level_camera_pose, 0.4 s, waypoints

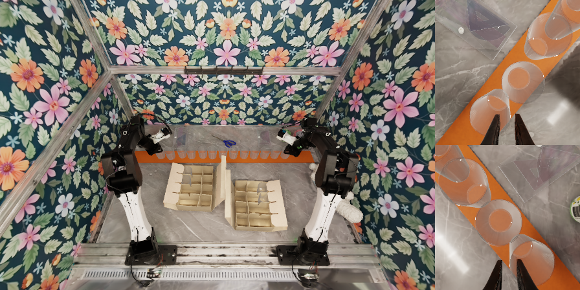R 375 798 603, -30 90 30, 63 -5 78, 16. L -311 788 605, 30 90 31, 62 5 -78, 17. Camera 883, 0 78 63, 100 0 0
R594699401470590530563495578016 L422697401530590531562505422017

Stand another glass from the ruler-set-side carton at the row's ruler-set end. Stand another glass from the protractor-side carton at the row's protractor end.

R590682396480587544582490557016 L428681397516587547586512450016
